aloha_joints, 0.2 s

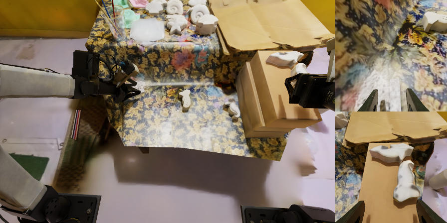R joints -4 59 47 -27 -3 -3, 324 -322 208, 78 0 -62, 1 -100 1, 71. L joints -7 112 55 5 41 42, 408 147 34, 38 -71 -60, -89 -45 -3, 40. Camera 59 -9 551, 44 5 -90, 6 -100 -3
[-0.128, 1.960, 0.956, 0.089, 0.712, 0.732, 0.43, -0.063, 1.025, 0.828, -0.474, -0.045, -0.051, 0.77]

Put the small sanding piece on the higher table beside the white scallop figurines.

[-0.137, 2.002, 0.967, 0.080, 0.694, 0.722, 0.42, 0.249, 1.069, 0.918, -0.551, 0.366, 0.299, 0.78]
